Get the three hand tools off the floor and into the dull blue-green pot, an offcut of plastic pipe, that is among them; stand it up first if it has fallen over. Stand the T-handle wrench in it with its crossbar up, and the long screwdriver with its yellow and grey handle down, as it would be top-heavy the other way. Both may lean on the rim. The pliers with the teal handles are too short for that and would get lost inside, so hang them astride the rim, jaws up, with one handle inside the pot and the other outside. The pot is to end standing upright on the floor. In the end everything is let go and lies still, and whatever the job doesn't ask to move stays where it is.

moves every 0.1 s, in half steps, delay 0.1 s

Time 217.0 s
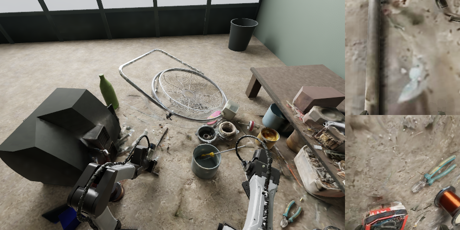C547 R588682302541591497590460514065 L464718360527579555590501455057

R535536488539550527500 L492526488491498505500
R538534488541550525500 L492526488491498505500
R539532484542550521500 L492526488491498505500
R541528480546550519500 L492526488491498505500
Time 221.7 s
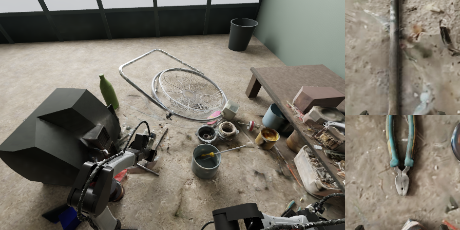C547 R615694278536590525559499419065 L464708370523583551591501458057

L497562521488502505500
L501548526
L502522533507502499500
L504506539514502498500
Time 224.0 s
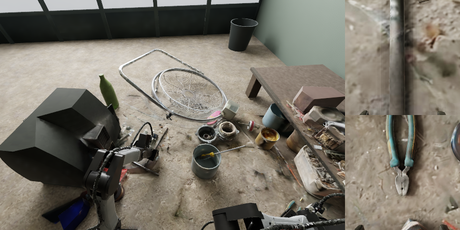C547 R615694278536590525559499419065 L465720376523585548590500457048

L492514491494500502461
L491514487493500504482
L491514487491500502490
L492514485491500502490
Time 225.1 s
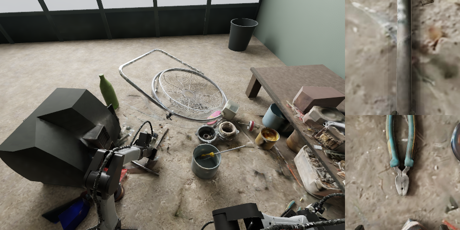C547 R615694278536590525559499419065 L464718375521586546590501457011

L528292499536534505491
L537282500546546507491
L545290487550558512491
L546304473551566516491
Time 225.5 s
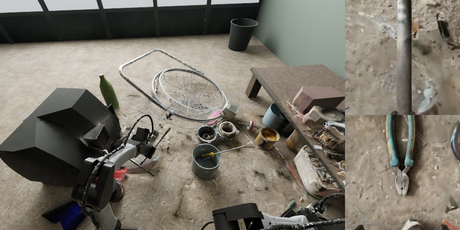C547 R615694278536590525559499419065 L464703370521588543583507445010

L542318460550570518491
L537324454550572518491
L537326457551572516491
L538326459553572515491
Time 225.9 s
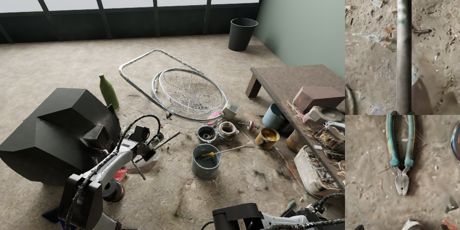C547 R615694278536590525559499419065 L467689360524587543560522423010

L550330481554572514491
L558334497556574512491
L573340526556574512491
L583344544557574511491
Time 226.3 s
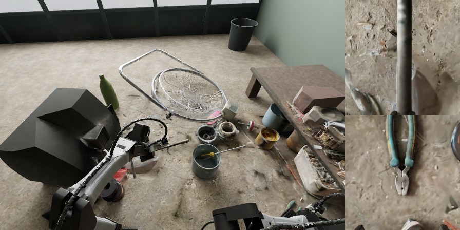C547 R615694278536590525559499419065 L471676355528586543526537411010

L594356556555572511491
L598368558552572511491
L597376551552570511491
L596376546552572511491
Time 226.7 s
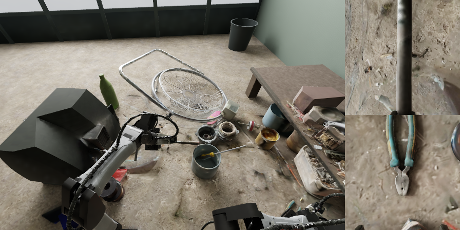C547 R615694278536590525559499419065 L480667362532583545495549413010

L590380536551566506491
L584382530548560503491
L567392519543548497491
L556398512537538494491
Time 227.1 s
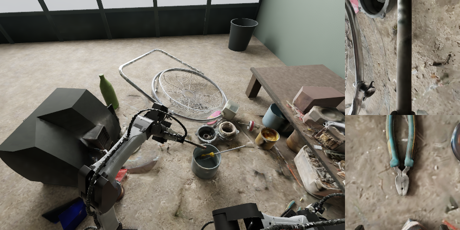C547 R615694278536590525559499419065 L492662369536582544459556428010

L539404506531526486491
L532404504528516483491
L528404502525512480491
L530404503524508479491
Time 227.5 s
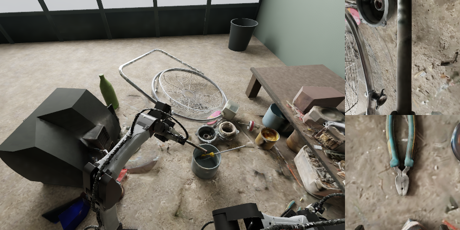C547 R615694278536590525559499419065 L495661370537583542449556435010

L528402505524508476491
L529404506524506476491
L528404505524506476491
L528404505524506476491
L528404505524506476491
L528404505524506476491
L528406505524506476491
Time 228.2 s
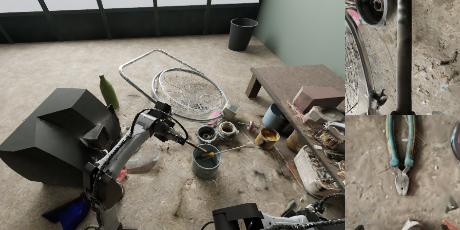C547 R615694278536590525559499419065 L495661370537583542448556435010

L528410505523506477491
L522420504520504480491
L514430501518502484491
L511436501517502486491
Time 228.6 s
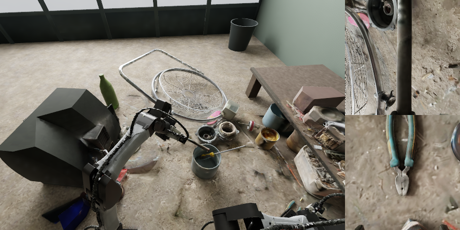C547 R615694278536590525559499419065 L497657370541580544449560438010

L510438502517502486491
L510438502517502486491
L510438502517502486491
L510438502517502486491
L510438502517502486491
L508442501515502487491
L506450500512500489491
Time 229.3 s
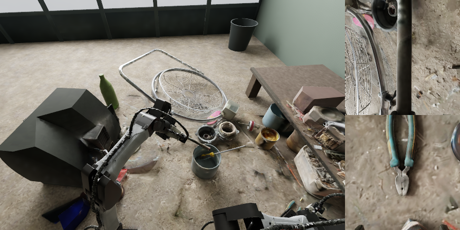C547 R615694278536590525559499419065 L498655371543578545450563440011

L504468502509500492491
L503488503
L503500503
L503504503
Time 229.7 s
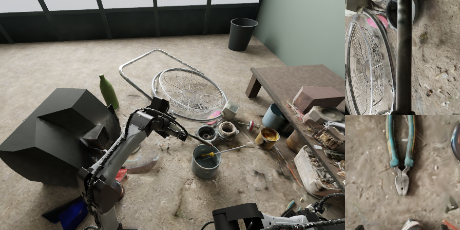C547 R615694278536590525559499419065 L498649371547574549453567443011

L501506502
L507512502500498503491
L514518501
L526540496501496513491
L534564494500494521491
L542588490502490533491
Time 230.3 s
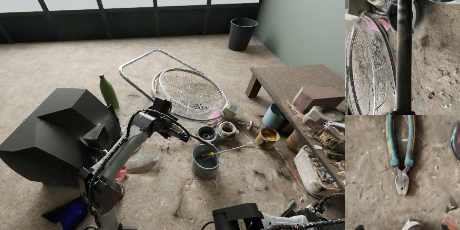C547 R615694278536590525559499419065 L502649369547573549451568446011

L543610489501486541491
L540618494502484548491
L534622499502482551491
L521614503504480550491
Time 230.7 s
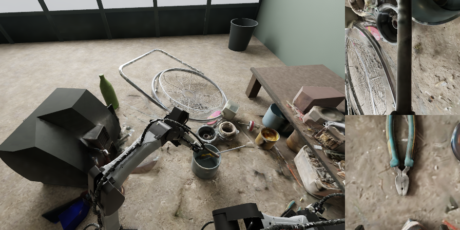C547 R615694278536590525559499419065 L512658363537578550440561449011

L511600504507480547491
L504578505509482540491
L505566503509484535491
L503558503507486529491
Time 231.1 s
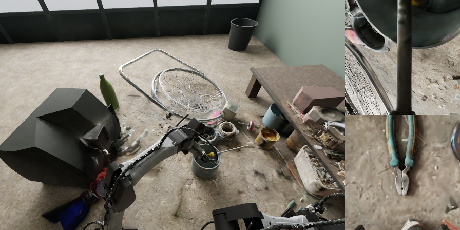C547 R615694278536590525559499419065 L518670361522582553431551449011

L501558504505486524491
L497554503503488521491
L494550502501490520491
L491544505500490516491
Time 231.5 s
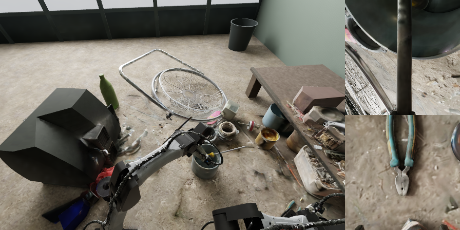C547 R615694278536590525559499419065 L520673360516581556429549449011

L491540505500490516491
L491538505499492514491
L491538505499492514491
L490538504499492514491
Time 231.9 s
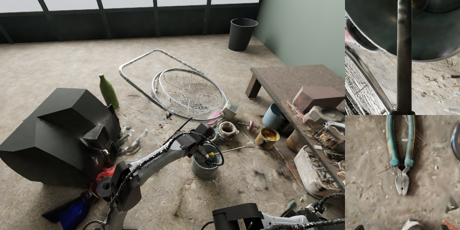C547 R615694278536590525559499419065 L521673360515581556429548449011

L488536505499492514491
L488536505499492514491
L488536505499492514491
L488536505499492514491
L488536505499492514491
L490534504501492513491
L487522503499494511491
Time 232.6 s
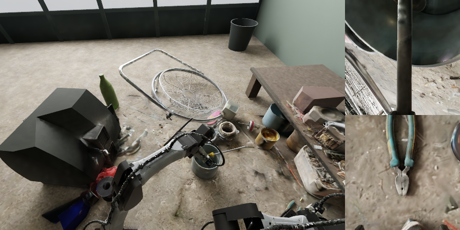C547 R615694278536590525559499419065 L521676360513582556429547448011

L487510503501496507491
L484500503501496504491
L486498505501496504491
L486500505502496506491
L486498505502498506491
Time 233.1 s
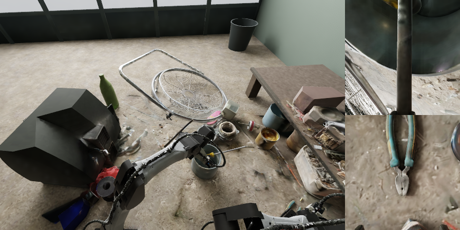C547 R615694278536590525559499419065 L521678360511582556428545447011

L486498505502498506491
L487500503
L487500503
L487500503502498506491
L487500503
L486500505
L487500503
L487500503
R503508500 L487500503501498504525
R505518503 L487500503501498504525
R512540508 L486492499501498504520
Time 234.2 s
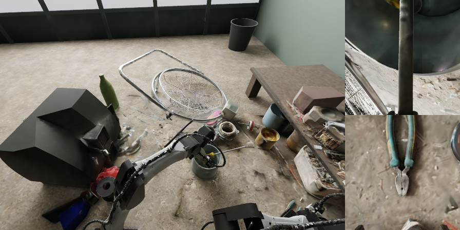C547 R615694278536590525559499419065 L522677361511582557429546447024

R520558511 L480494489497498508500
R529580518 L470478475495498512500
R534588524 L464460465493498514500
R537584521 L434440464494494511500
